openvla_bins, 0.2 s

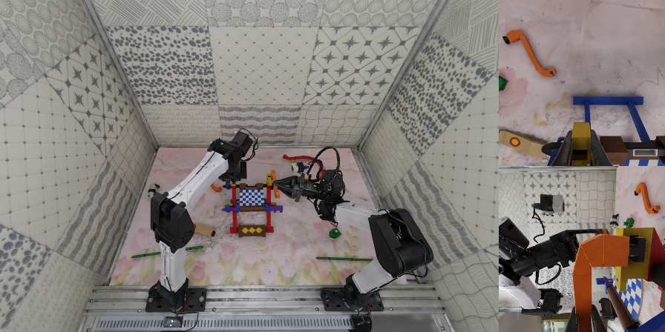R 103 67 791, -97 -18 14, -1 64 77, 12. L -63 44 855, -1 33 94, 100 -2 2, 16. Camera 881, 0 -64 -77

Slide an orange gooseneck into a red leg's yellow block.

127 128 129 128 128 128 0 128 128 128 128 128 128 0
